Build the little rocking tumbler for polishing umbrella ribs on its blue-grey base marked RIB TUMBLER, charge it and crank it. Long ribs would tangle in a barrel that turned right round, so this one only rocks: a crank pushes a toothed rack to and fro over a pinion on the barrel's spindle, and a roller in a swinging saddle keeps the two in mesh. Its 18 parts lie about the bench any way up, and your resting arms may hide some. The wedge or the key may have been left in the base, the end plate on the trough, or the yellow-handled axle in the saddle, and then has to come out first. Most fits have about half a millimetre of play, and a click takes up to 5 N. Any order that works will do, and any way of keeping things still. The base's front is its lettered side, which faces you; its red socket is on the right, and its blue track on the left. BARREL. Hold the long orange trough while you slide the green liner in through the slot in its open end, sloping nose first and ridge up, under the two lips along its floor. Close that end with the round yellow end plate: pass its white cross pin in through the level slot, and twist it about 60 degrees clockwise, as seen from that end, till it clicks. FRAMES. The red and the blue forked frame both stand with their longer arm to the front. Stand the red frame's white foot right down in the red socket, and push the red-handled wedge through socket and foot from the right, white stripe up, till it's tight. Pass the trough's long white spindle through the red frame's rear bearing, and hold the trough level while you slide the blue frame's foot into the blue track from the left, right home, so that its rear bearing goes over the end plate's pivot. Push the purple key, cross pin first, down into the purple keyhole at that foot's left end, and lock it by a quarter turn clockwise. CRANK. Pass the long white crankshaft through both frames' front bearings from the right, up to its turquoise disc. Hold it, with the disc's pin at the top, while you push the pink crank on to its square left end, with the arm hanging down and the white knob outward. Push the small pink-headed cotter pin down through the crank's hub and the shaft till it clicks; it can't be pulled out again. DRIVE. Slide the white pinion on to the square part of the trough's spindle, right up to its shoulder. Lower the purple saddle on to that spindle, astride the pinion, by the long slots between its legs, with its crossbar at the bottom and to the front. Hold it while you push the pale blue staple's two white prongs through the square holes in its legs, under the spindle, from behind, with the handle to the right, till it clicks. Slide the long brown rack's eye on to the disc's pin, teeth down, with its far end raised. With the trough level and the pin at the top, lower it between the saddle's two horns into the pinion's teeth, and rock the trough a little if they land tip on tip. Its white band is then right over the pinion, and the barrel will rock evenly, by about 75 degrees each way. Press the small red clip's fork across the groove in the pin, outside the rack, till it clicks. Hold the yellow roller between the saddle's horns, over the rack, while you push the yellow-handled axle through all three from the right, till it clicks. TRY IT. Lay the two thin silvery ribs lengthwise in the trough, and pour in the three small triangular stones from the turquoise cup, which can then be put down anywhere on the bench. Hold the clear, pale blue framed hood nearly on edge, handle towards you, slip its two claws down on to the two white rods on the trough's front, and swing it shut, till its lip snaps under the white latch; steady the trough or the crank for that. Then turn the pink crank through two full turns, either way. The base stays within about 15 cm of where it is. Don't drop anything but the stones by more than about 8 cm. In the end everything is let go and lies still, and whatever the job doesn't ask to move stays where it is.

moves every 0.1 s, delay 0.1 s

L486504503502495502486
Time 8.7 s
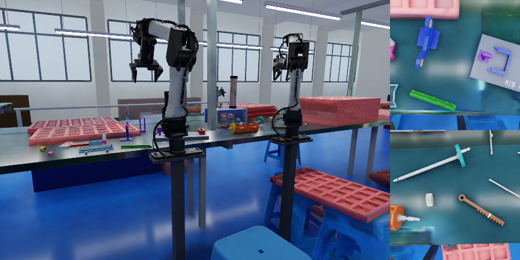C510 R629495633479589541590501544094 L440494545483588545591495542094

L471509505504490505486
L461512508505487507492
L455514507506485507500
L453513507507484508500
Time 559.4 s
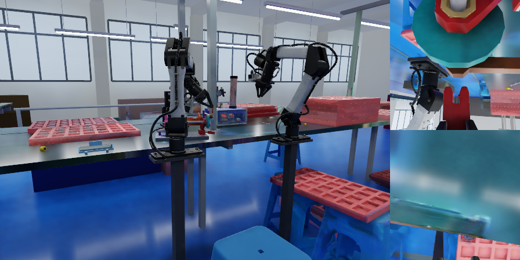C510 R590519602485593533571487569022 L520527564568572510483502599015

R497497474504483483500
R496495476506482483500
R496494479508483484500
R495493482509482484500
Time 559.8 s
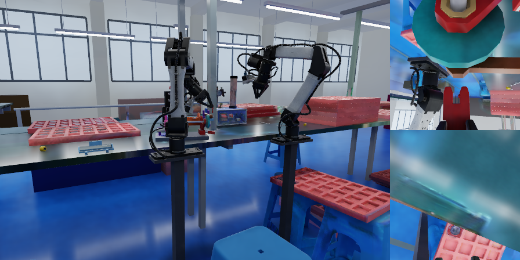C510 R585519593490593535550474583022 L520527564568572510483502599015

R495493485510483485500
R494492487511483486500
R493490488512482487500
R491489489513482487500
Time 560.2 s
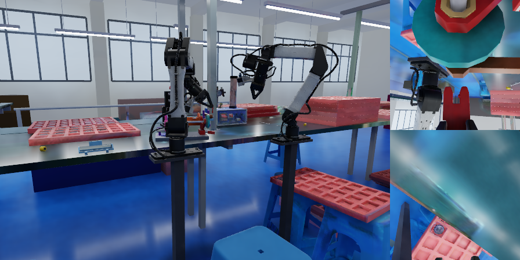C510 R579519587491591541526463589022 L520527564568572510483502599015

R489488490514482488500
R486487490515481489500
R485486491516481490500
R483485491517480490500
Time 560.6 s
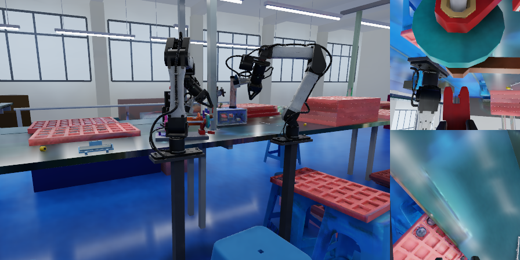C510 R572519581490587548503452588022 L520527564568572510483502599015

R482485491517480491500
R479485489517479491500
R478485488517479492500
R474485486518479493500
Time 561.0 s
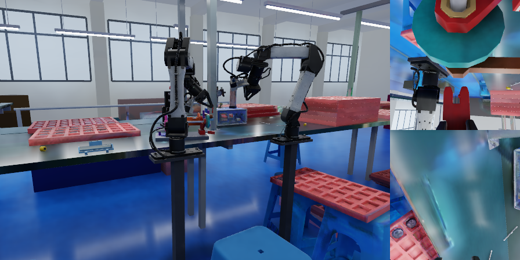C510 R566519575486582556478443579022 L520527564568572510483502599015

R472486485518479494500
R467486483518479496500
R463487481518479498500
R461489479517480499500
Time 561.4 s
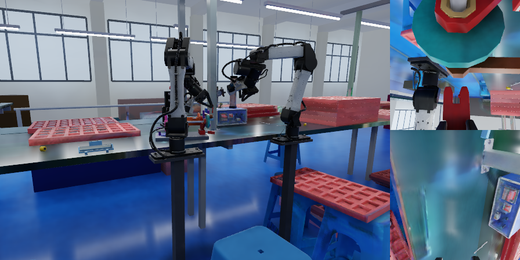C510 R557519568478575562457436563022 L520527564568572510483502599015

R461491480516481500500
R466490484514485501500
R469491489512488502500
R472491492510490503500
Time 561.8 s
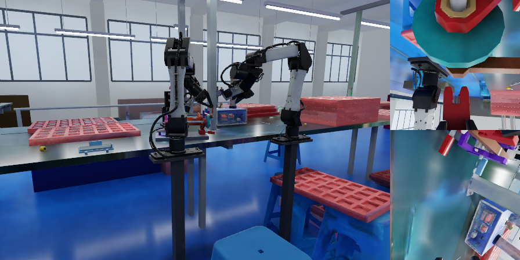C510 R548521562469569565445431547022 L520527564568572510483502599015

R474492493509492503500
R478492493508493502500
R481493494508494502500
R485491497507496502500
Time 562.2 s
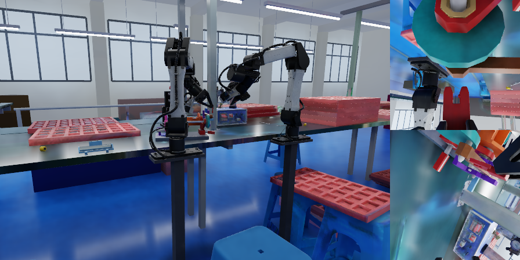C510 R542523559465567566442429540022 L520527564568572510483502599015

R487491498506497502500
R489492498506497501500
R488493497506497501500
R488494496506496501500
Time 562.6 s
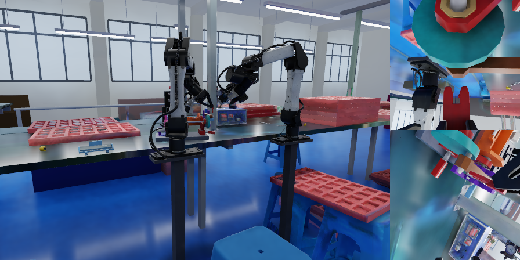C510 R540524558463565566440429537022 L520527564568572510483502599015

R489493497506497501500
R492491499505498502500
R494491500505499502500
R495490501504499502500
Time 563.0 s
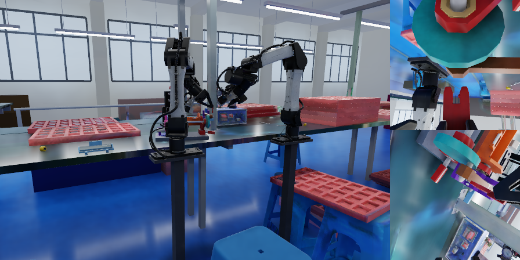C510 R538525557462565566440429535022 L520527564568572510483502599015

R495490501504499501500
R496490501504499501500
R496491501504499501500
R497493501503500501500
